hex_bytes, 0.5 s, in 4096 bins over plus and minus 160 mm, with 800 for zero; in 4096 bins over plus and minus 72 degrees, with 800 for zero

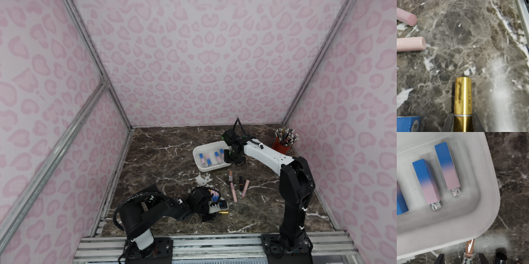R 177 793 476, -3 97 23, 100 4 -3, 34. L 98 877 230, 75 66 2, 2 1 -100, 17. Camera 893, 0 75 66, 100 1 0

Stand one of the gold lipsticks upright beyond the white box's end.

65E8A69B27D87E6813A0A7B67434D87FB6F53E0E10
